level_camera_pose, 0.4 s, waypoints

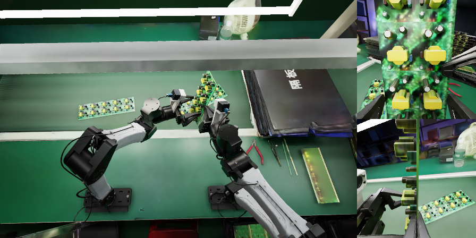R 106 614 311, -28 19 94, 94 25 23, 3. L 67 653 341, 96 2 28, 28 -15 -95, 86. Camera 859, 0 92 40, 100 0 0
R527653328472519594594525523003 L517663335596502528528485405086

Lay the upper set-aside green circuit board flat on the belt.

R527653328472519594594524523000 L517663335596502528528485405046
